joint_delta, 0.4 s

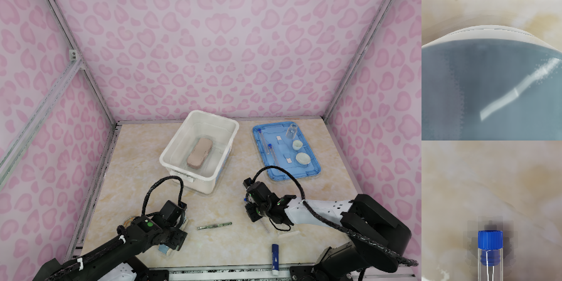R joints 42 87 35 -8 8 13, 251 -107 17, 44 22 -87, 46 -89 0, 26. L joints -37 58 22 -37 -2 -8, 150 198 20, 25 -14 -96, -49 -87 0, 73. Camera -112 52 885, 63 0 -77, -2 -100 -2

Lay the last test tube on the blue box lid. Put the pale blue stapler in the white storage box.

R499504501505496496499 L503498496506503505499
